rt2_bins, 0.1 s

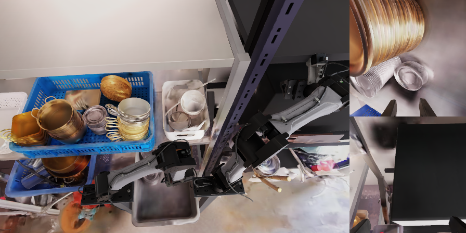R 270 -504 773, 84 -1 -54, -1 -100 1, 92. L 139 -23 191, 43 14 -89, -89 -10 -44, 28. Camera -175 -36 1307, 53 -3 -85, -7 -100 0

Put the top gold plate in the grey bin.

0 128 128 128 128 128 128 0 132 125 129 128 128 128 178
